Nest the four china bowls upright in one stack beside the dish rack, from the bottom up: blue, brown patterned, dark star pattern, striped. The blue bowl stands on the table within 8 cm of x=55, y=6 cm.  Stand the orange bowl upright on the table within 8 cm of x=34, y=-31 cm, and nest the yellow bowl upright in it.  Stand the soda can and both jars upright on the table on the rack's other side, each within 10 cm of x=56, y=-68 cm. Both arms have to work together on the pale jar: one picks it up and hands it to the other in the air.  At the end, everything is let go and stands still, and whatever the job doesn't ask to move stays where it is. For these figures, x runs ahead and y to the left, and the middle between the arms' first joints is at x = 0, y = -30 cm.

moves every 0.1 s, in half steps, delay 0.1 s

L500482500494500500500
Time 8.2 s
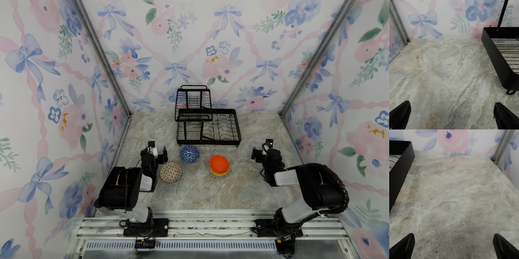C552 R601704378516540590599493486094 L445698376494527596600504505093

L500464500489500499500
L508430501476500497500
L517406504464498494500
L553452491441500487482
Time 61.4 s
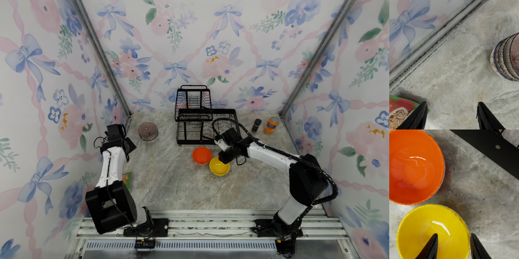C552 R542701362473592527583509556038 L408684360468582547569487571057

R506490492494500524500 L430510346509412535511
R491492489496496517500 L431514340503412534508
R481492490498494513500 L434520332499414535511
R485492492498494510500 L441526324493414535507
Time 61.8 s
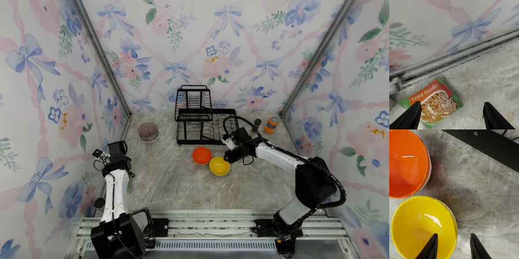C552 R546701361466591525584518551038 L401684337440573533538490592071

R488494492498494507500 L448530323488418532510
R489494491498496507500 L452530325484420530507
R492494494500496506500 L462524355483436523507
R495496494 L473520383483448520500
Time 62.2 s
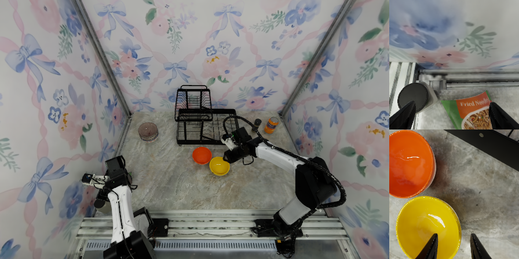C552 R545701361463590524583520552038 L394688312423564505501494600083

R496498498 L483510428485468513500
R499500498 L492508457487482509500
L495506476490490506500
L496508480490492504500
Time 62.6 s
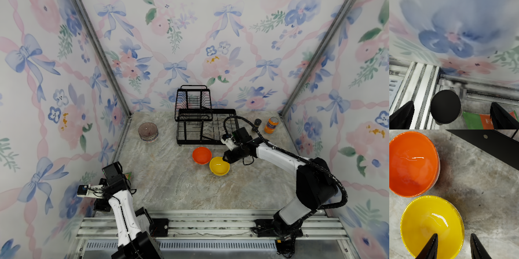C552 R545700360461589524582521553038 L391689303420560492487496599085

L497508481490492504500
L497508481490492504500
L498508486491494502500
L499504490494496502500
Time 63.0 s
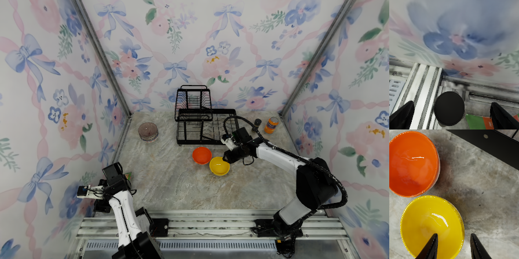C552 R545700360461589524582521553038 L391689301420558489485498599085

L499502496
hold
hold
hold
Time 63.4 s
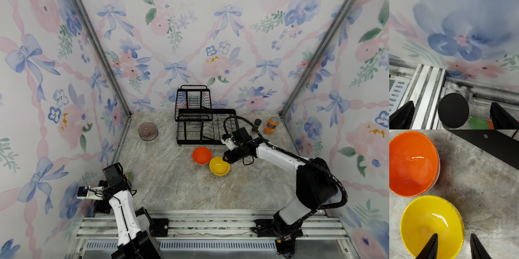C552 R545700360461589524582521553038 L391690300419557487483500599085

hold
R501518502
R504534502
R505546503499502498500
R505550506
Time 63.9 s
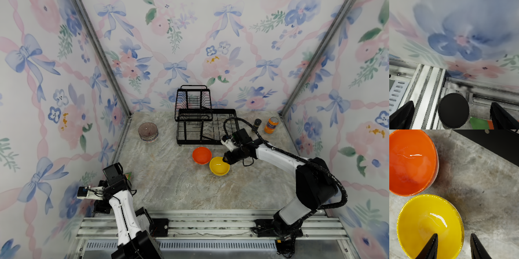C552 R545703360461589524582521553038 L391690300419557486483500599085

R504538510
R504530510
R504520510
R502516509
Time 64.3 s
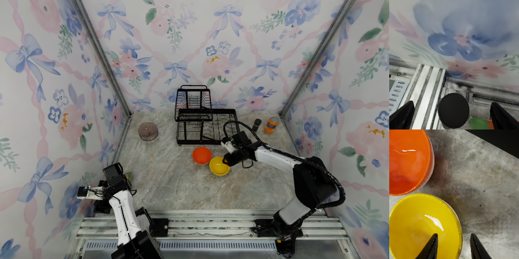C552 R545706360461589524582521553038 L391690300419557486483500599085

R504518505
R503514503
R503508503
hold
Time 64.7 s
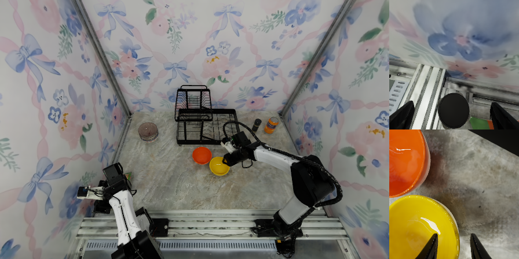C552 R545708360462589523582521553038 L391690300419557486483500599085

hold
hold
hold
R498498501500502500461
R498498501501502502461
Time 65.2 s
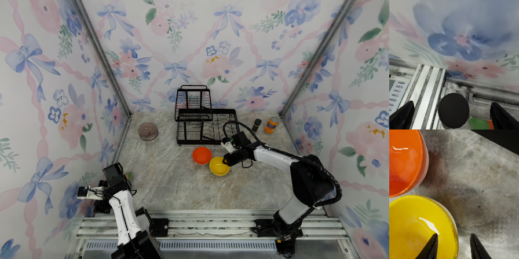C552 R546708361462590523582521553028 L391690300419557486483500599085

R498498501501502502483
hold
hold
hold
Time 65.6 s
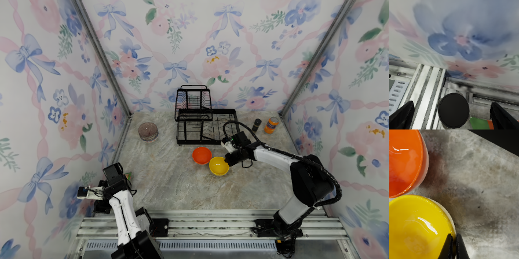C552 R545708361462589524582521553005 L391690300419557486483500599085

R500482500
R502468499
R490434498500506500496
R479398503502514499496
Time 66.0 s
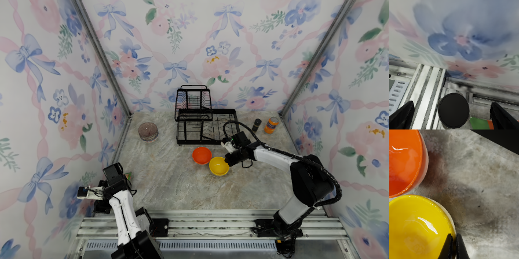C552 R546708360462590523583522552005 L391690300419557486483500599085

R446374505504536502496
R421370500504554502496
R415394499501568502496
R427420507497580500496
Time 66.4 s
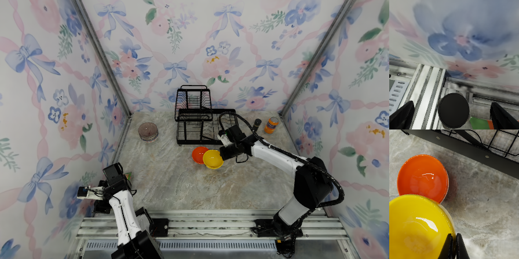C552 R535691362465588531589521540005 L391690300419557486483500599085

R458470531495586497496
R481508545493584495496
R502524546495572494496
R508516540499558496496
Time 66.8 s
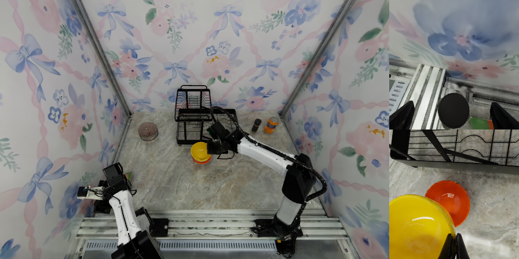C552 R523687366476589539597522507005 L391690300419557486483500599085

R507496526503538497496
R506484516504522499496
R505480509504512499496
R504484505504506499496
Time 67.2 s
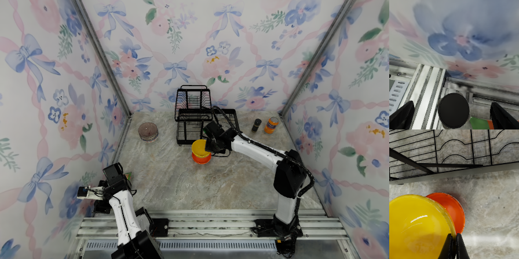C552 R524689369485590541597521489005 L391690300419557486483500599085

R503486503505504496496
R503486503505502496496
R500486503
R498492501
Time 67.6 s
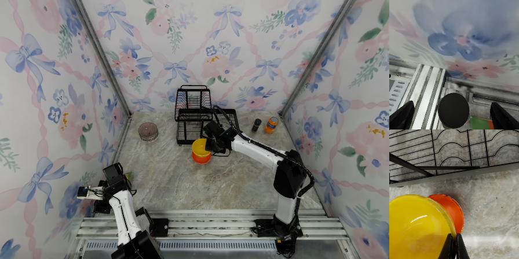C552 R524688370487590542597521487005 L391690300419557486483500599085

hold
hold
hold
hold
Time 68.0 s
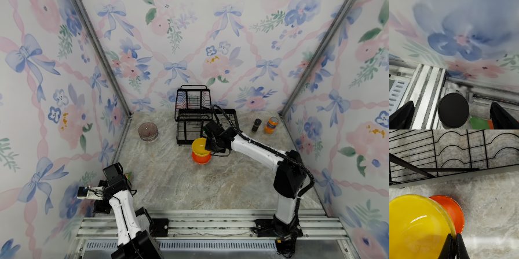C552 R524687370487589543597520487005 L391690300419557486483500599085

hold
R500516500 L497514500
R500532500 L494528500
R500560500 L489550499
R502584499 L483560502
R500582500 L481550506
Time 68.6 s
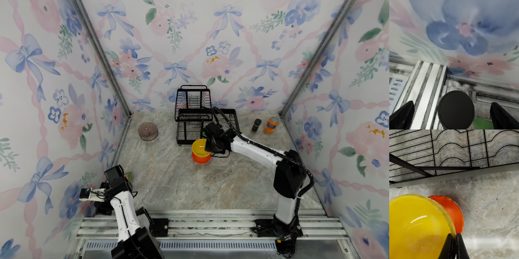C552 R525691370488589543597520487005 L391696299420558485483502598085

R494568505 L479534513507502505500
R491548508504500505496 L482508516508502506500
R494540508504500505496 L486496515508502506500
R495530504 L489490512505502506500
